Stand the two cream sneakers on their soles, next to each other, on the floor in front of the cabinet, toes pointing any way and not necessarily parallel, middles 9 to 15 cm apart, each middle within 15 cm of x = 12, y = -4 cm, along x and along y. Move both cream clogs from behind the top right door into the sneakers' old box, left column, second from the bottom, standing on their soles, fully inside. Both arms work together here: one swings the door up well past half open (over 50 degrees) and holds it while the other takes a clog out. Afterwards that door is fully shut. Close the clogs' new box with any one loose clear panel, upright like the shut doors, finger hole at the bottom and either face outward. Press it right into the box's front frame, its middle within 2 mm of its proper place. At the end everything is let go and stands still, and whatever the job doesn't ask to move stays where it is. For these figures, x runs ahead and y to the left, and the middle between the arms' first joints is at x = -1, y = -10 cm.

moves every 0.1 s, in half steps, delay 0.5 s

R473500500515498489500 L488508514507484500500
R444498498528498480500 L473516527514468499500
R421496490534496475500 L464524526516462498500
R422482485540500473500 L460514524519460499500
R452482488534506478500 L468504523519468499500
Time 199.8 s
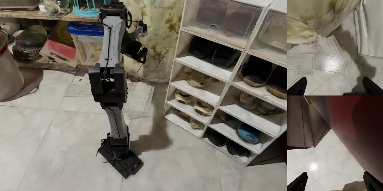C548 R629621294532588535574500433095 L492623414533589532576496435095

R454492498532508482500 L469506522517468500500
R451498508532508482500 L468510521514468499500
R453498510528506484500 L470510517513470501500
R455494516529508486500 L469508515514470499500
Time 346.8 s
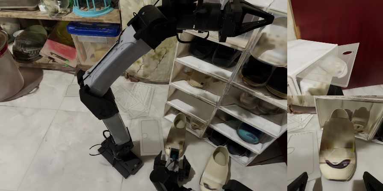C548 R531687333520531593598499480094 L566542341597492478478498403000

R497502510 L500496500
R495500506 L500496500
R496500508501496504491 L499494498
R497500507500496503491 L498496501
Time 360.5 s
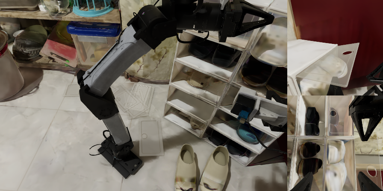C548 R569563319509504600501400504077 L566542341597492478478498403000

L499496498
L500496500
L500496500
R506498528502502499500 L500496500
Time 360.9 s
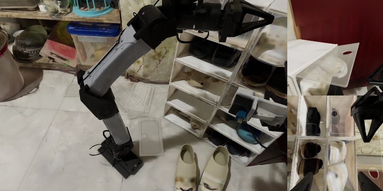C548 R569564320509505599500400505077 L566542341597492478478498403000

R509494557 L500496500
R508494556 L500496500
R508484563506502501500 L499496498
R512474558510502503500 L499496498
R516462545514504505500 L500496500
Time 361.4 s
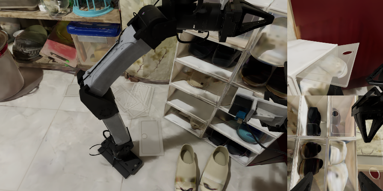C548 R569565320509506599500400506077 L566542341597492478478498403000

R516466545512502503500 L500496500
R512468541511500502500 L499496498
R513466535511500502500 L500496500
R512466531511500502500 L500496500
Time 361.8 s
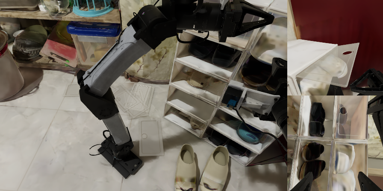C548 R571569330512510599498401511077 L566542341597492478478498403000

R508468524510498500500 L498496501
R508468521510498500500 L498494501
R510468517510498500500 L500496500
R508470514510498500500 L500496500
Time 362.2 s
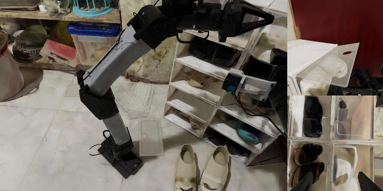C548 R574569339515510598500401510077 L566542341597492478478498403000

R508470514510500500500 L500496500
R508470514510500500500 L499494498
R509470516510500500500 L499496498
R507470510509500499500 L500496500
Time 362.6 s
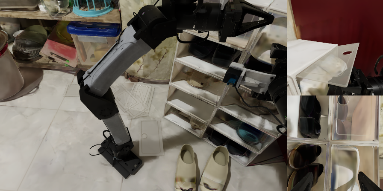C548 R576569343516510598500400510077 L566542341597492478478498403000

R504472505509500499500 L498496501
R501474502507500500493 L500496500
R500474500507500500493 L500496500
R500476500507500500486 L500496500
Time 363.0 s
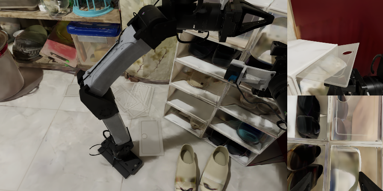C548 R578569345516510598500400510077 L566542341597492478478498403000

R501480502506500498486 L500496500
R500484500504500499486 L499496498
R501490502503500500486 L499496498
R501494502503500500486 L500496500
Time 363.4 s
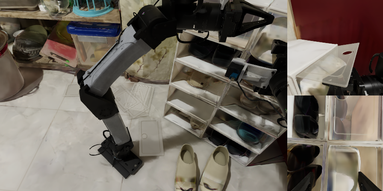C548 R578568346516509598500400509072 L566542341597492478478498403000

R500498500502500499486 L500496500
R500498500500500500493 L500496500
R500496500501500502493 L500496500
R500496500501500502493 L500496500
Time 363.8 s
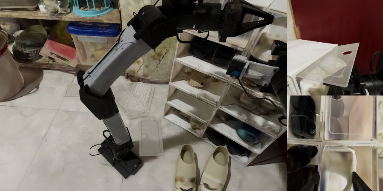C548 R578566346516507598500400507053 L566542341597492478478498403000

L500496500
L500496500
L500496500
L500494500
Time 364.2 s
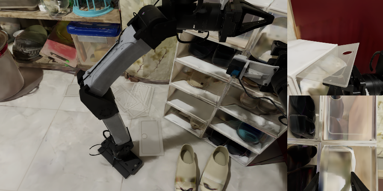C548 R578566347517507598500400507050 L566542341597492478478498403000

L500496500
L500496500
L499494498
L498494501
L498494501
L500496500
L500496500
L498494501
R500492483504502492490 L498496501
R500486466506506488490 L500496500
R490488445506508488490 L499494498
R479490424504508492490 L499494498
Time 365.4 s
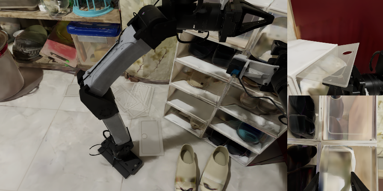C548 R578566347517507598500400507050 L566542341597492478478498403000

R470492411503508493490 L500496500
R472492407501510494490 L499496498
R491498433501512494490 L500496500
R492502434498514494490 L499496498
R488508432498514494490 L500496500
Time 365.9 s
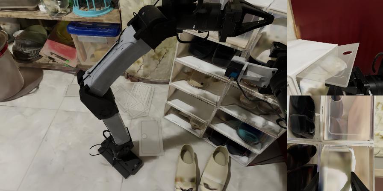C548 R576566344517505598498400506050 L566542341597492478478498403000

R490510438497512492490 L500496500
R486506429498510494490 L500496500
R489502424498514494490 L500496500
R494504433498514494490 L500496500
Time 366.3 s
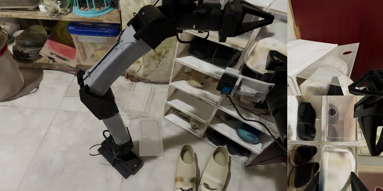C548 R568563332516503599498400503050 L566542341597492478478498403000

R484506433499510496490 L500496500
R484508433499510496490 L500496500
R485506439499508496490 L500496500
R476522453501500502490 L500496500
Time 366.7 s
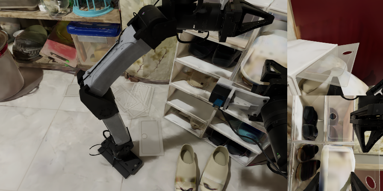C548 R562563323517502599498400503049 L566542341597492478478498403000

R475542469502498506490 L500496500
R482542478 L500496500
R479552491502496506490 L500496500
R483558500503494508490 L497494500
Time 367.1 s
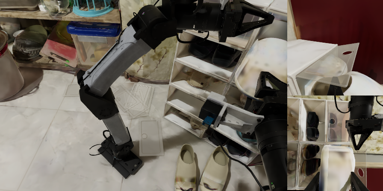C548 R555563313515502599498400502049 L566542341597492478478498403000

R482574506503494508490 L500496500
R479574508503492508490 L499494498
R477572509503492508490 L500496500
R479566508504494509490 L498494501
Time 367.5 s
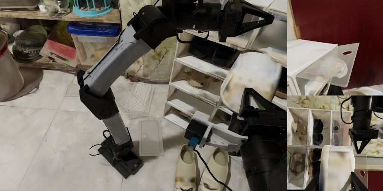C548 R548569309511502599498400502049 L566542341597492478478498403000

R480564510504496509490 L500496500
R479564512506498508490 L500496500
R479560515506498508490 L500496500
R474566522504500505490 L500496500
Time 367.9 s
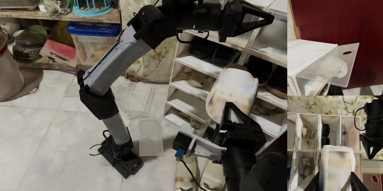C548 R544582311508504600498400504049 L566542341597492478478498403000

R470572527 L500496500
R473568524 L500496500
R474572526 L500496500
R474570526505502504490 L500496500
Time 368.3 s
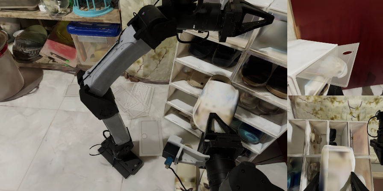C548 R539594313505504600500400504049 L566542341597492478478498403000

R476566525505502504490 L500496500
R476570525 L500496500
R476568525 L500496500
R478564524 L499494498
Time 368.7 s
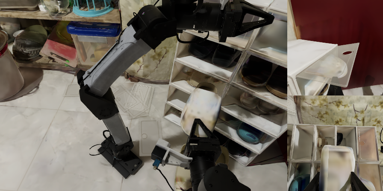C548 R533605316504504600500400504049 L566542341597492478478498403000

R478570524 L500496500
R478572524 L499494498
R480570524502504499490 L497494500
R480572524 L498494501
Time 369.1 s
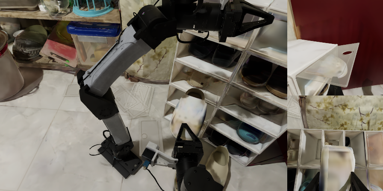C548 R527617321503504600501400504049 L566542341597492478478498403000

R480572524 L499496498
R480566524 L500496500
R484556522502502499490 L498494501
R487538517 L497494500
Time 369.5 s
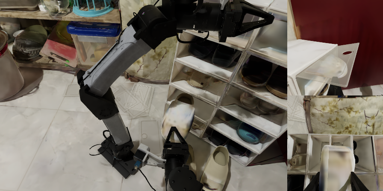C548 R522629325503503600501400503049 L566542341597492478478498403000

R491520514503502500490 L499494498
R492512513 L500496500
R495514511502504499490 L498496501
R499516508 L500496500
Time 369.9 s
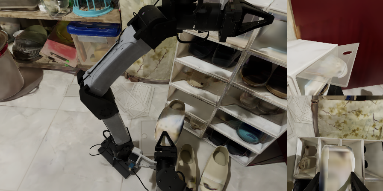C548 R517643329504505600498400505049 L566542341597492478478498403000

R501516509 L500496500
R503514508500504497490 L500496500
R503512508 L500496500
R500512507500504497490 L500496500
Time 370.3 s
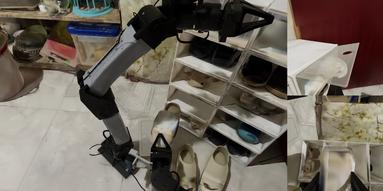C548 R514649331503505600498400505049 L566542341597492478478498403000

R502508506 L500496500
R505504504 L500496500
R507500503 L500496500
R508498501 L500496500
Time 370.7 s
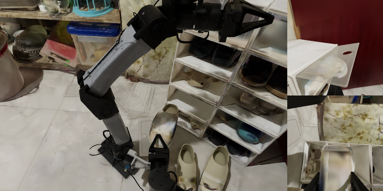C548 R513652332503506600497400506049 L566542341597492478478498403000

R508498501 L500496500
R508500501 L499496498
R508500501 L500496500
R508500501 L499496498
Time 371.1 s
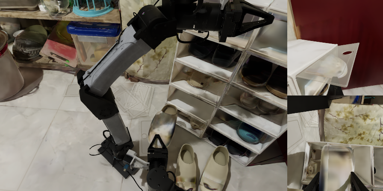C548 R512653332503506600497400506049 L566542341597492478478498403000

R506502501 L500496500
R506504501 L500496500
R503504500 L500496500
L499496498
L498496501
L500496500
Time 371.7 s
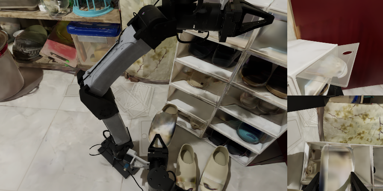C548 R513653333504505600497400505049 L566542341597492478478498403000

L500496500
R510502527499498498490 L500496500
R521502556 L500496500
R520502555 L500496500
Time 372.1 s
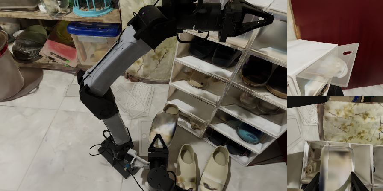C548 R513653333505505600496400506049 L566542341597492478478498403000

R520500562 L500496500
R516500560499494498490 L500496500
R505498551497492500490 L500494500
R512500558497494500490 L499494498
R520502565496496498490 L500496500
R513506555496494498490 L498496501
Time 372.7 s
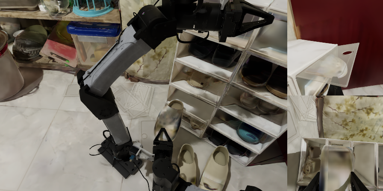C548 R519654340509506599496400506049 L566542341597492478478498403000

R516508560496496498490 L499494498
R517508562495496496490 L499494498
R509504553496494498490 L498494501
R516502560498496497490 L500496500
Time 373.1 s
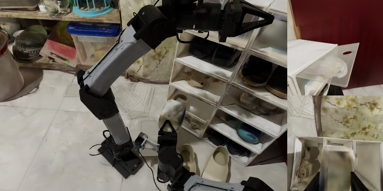C548 R523653349510505599497400506049 L566542341597492478478498403000

R521500564499496498490 L499494498
R513500555 L500496500
R514506549497496500490 L499496498
R510512542500496500490 L497494500
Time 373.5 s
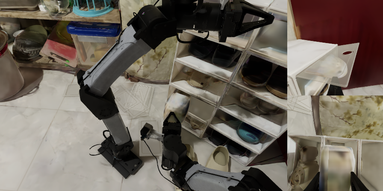C548 R529654360512506599497400507049 L566542341597492478478498403000

R503514535500496500524 L498496501
R500516524500496500524 L500496500
R499504513500496500517 L499494498
R496500505501496502500 L498496501
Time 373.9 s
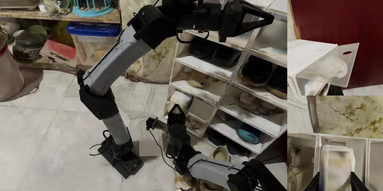C548 R535654369514506599497400506049 L566542341597492478478498403000

R482506478498498501500 L500496500
R470508455497500500500 L500496500
R463518438492502499500 L500496500
R460524430487502499500 L500496500
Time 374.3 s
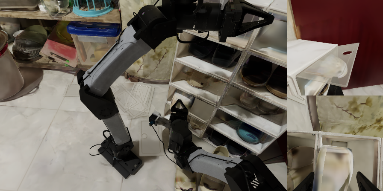C548 R537656374516506599497400506072 L566542341597492478478498403000

R469514436487504499500 L500496500
R486504451488506501500 L500496500
R497472468487514507493 L500496500
R496448481487518512493 L500496500
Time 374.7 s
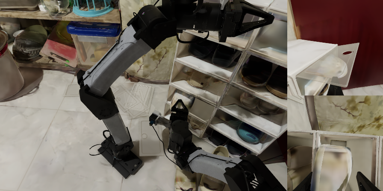C548 R537656373517505598497400506072 L566542341597492478478498403000

R495450486488514511486 L497494500
R496458488493508510486 L500496500
R501484484492504503488 L500496500
R499500486492502499495 L498496501
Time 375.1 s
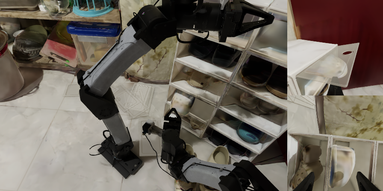C548 R531660365518510598496401510071 L566542341597492478478498403000

R496498488493500500500 L500496500
R495494489 L500496500
R493488490 L499496498
R495484494 L500496500
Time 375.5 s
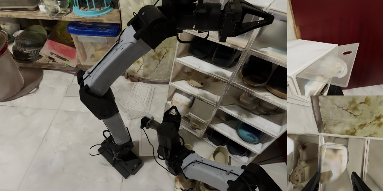C548 R531654365524513596502401513053 L566542341597492478478498403000

R498484497 L500496500
R500490500 L499494498
L499494498
L498496501
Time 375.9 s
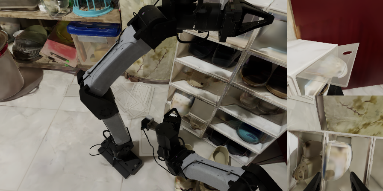C548 R531656364525516595501401517050 L566542341597492478478498403000

L500496500
R511500512 L500496500
R525500524500498497500 L500496500
R534502540500502497500 L500496500
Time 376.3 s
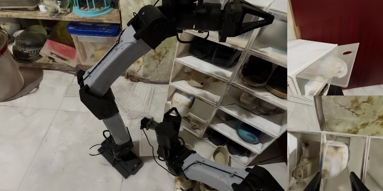C548 R531653363525516595502401516050 L566542341597492478478498403000

R541504554499506498500 L500496500
R541506564499508498500 L499494498
R534526564495506496500 L500496500
R531554564489506491500 L500496500
R531568564485506489500 L500496500
R531568564485506489500 L500496500
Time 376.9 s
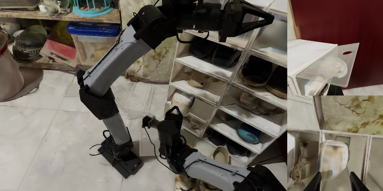C548 R533652365526516595503401516050 L566542341597492478478498403000

R537568565485506489500 L500496500
R530568552486506491500 L500496500
R533562545489506491500 L500496500
R533558533490504493500 L500496500
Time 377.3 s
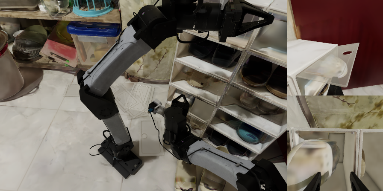C548 R539645375531512594508401510050 L566542341597492478478498403000

R534552520493504493500 L500496500
R520550490493500493500 L500496500
R504546465493498493500 L500496500
R492546441490496493500 L500496500
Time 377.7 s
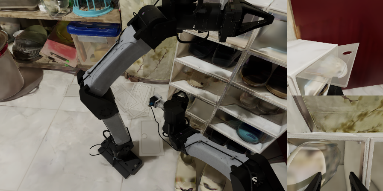C548 R540646381534512593508401510048 L566542341597492478478498403000

R487542448489496491500 L500496500
R480528438491492491500 L500496500
R478508429495488494500 L500496500
R486490426496488495500 L500496500
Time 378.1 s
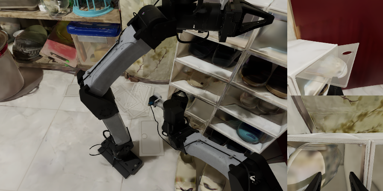C548 R540646382534512593508401509048 L566542341597492478478498403000

R508448423503486498500 L500496500
R531426421505484496500 L498496501
R554420414504484495500 L500494500
R557416415504482495500 L500496500
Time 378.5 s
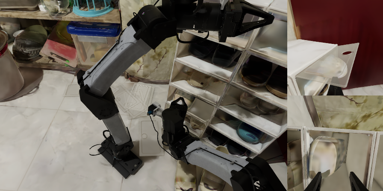C548 R538651373532515594504401515049 L566542341597492478478498403000

R555424416503482493500 L500494500
R555438416497482490500 L500496500
R557450419494482485500 L499494498
R556458420491482484500 L500496500
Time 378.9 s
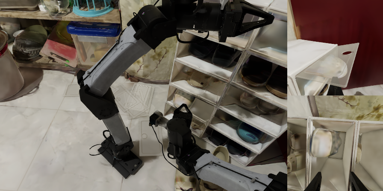C548 R540643359526515595502401515049 L566542341597492478478498403000

R555462423490482483500 L500496500
R550466426488482484500 L500496500
R546472434487482485500 L500496500
R544478441485484483500 L499494498
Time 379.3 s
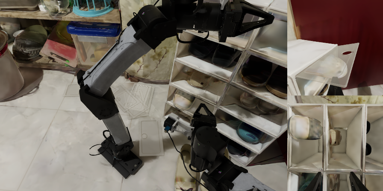C548 R550623344519509598504400508049 L566542341597492478478498403000

R538482450484484485507 L499496498
R533474457484484485507 L500494500
R531462461486486488508 L498496501
R530456463487486489505 L500496500
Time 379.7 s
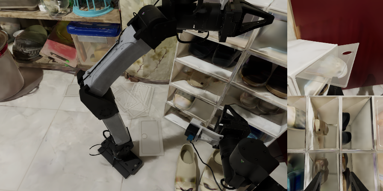C548 R561607330513504599503400504049 L566542341597492478478498403000

R530460463486486491507 L500496500
R529464464486484491505 L500496500
R524466465486482491507 L500496500
R523468466486482491500 L500496500
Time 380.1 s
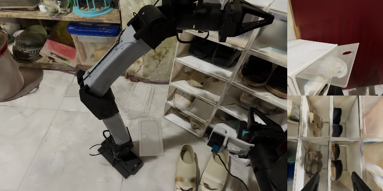C548 R569597320508505600501400505056 L566542341597492478478498403000

R518466467484480492506 L500496500
R515466467485478493500 L500496500
R528452470491486494507 L500496500
R542440472496494495505 L498494501
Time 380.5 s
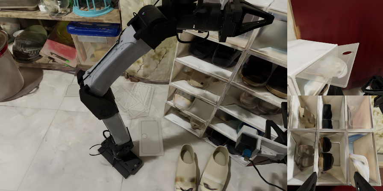C548 R577583312505504600502400504064 L566542341597492478478498403000

R523466488496494495500 L499496498
R500502510491490494500 L500496500
R479538532484486495500 L500496500
R481542536482490496500 L500496500
